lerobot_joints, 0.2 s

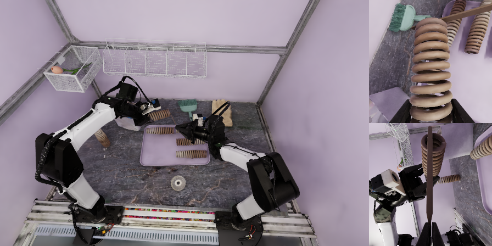R joints 24 90 44 35 -48 90, 336 -23 222, 32 94 -12, -17 -7 -98, 5. L joints -18 98 87 -44 16 48, 410 127 197, 41 -43 -80, -88 -40 -24, 46. Camera -107 -62 824, 62 1 -79, 4 -100 1
{"right_j1.pos": 24.0, "right_j2.pos": 89.7, "right_j3.pos": 44.3, "right_j4.pos": 35.3, "right_j5.pos": -47.7, "right_j6.pos": 90.3, "right_grip.pos": 6, "left_j1.pos": -17.6, "left_j2.pos": 98.5, "left_j3.pos": 86.7, "left_j4.pos": -44.1, "left_j5.pos": 15.9, "left_j6.pos": 47.6, "left_grip.pos": 51}

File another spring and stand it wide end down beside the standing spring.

{"right_j1.pos": 24.2, "right_j2.pos": 95.1, "right_j3.pos": 49.2, "right_j4.pos": 34.6, "right_j5.pos": -48.1, "right_j6.pos": 90.2, "right_grip.pos": 0, "left_j1.pos": -17.6, "left_j2.pos": 98.5, "left_j3.pos": 86.7, "left_j4.pos": -44.1, "left_j5.pos": 15.9, "left_j6.pos": 47.6, "left_grip.pos": 0}
